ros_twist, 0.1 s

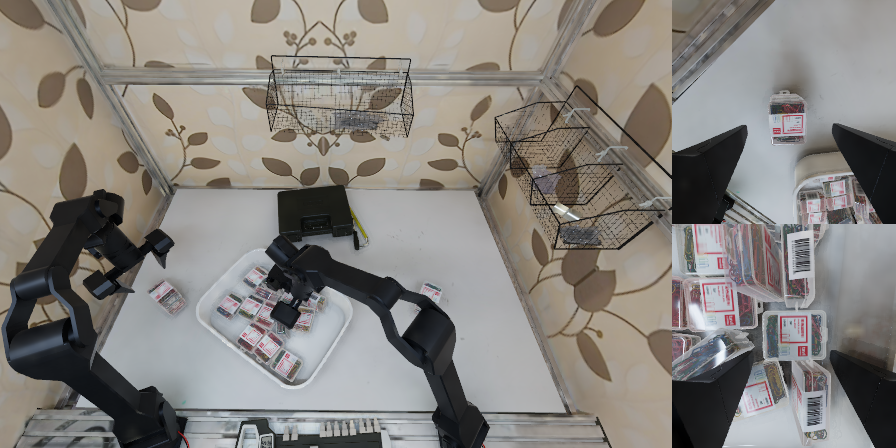R 301 49 46, 17 22 -96, 89 -45 5, 74. L 314 417 128, 1 -2 -100, 80 -60 2, 79. Camera -57 -56 791, 64 1 -77, 1 -100 0

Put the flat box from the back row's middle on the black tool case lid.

right_twist: {linear: {x: 0.003, y: 0.004, z: -0.017}, angular: {x: 0.00, y: 0.00, z: 0.00}}
right_gripper: {position: 0.074}
left_twist: {linear: {x: 0.000, y: 0.000, z: 0.000}, angular: {x: 0.00, y: 0.00, z: 0.00}}
left_gripper: {position: 0.079}
